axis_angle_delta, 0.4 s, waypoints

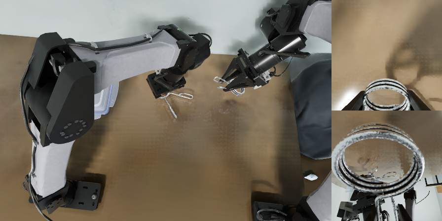R 340 -126 111, -27 67 -69, -94 -33 5, 26. L 351 71 42, 17 29 -94, 56 -81 -15, 56. Camera 52 -1 565, 39 9 -92, 10 -99 -5

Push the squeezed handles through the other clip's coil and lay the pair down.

right position: 0.0 0.0 0.0; rotation: -0.57 -0.78 0.26 0.7; gripper: 0.0
left position: 0.1 -0.1 0.4; rotation: -0.67 -0.74 -0.05 1.0; gripper: 1.6
